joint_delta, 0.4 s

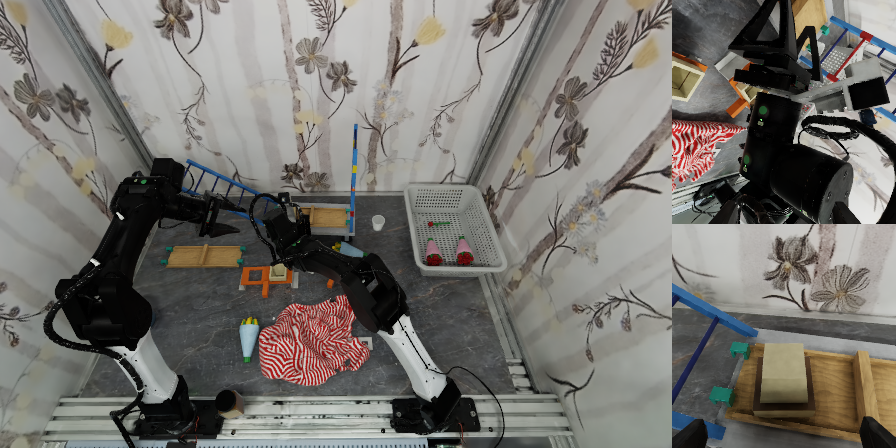R joints 44 136 108 -2 34 18, 522 78 133, 91 10 -41, 11 -99 0, 80. L joints 2 106 108 -72 54 -53, 399 183 273, 21 -79 -58, 60 -36 71, 52. Camera -123 -67 891, 63 0 -77, -1 -100 0

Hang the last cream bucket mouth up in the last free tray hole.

R491530541494490489501 L500500500500500500501
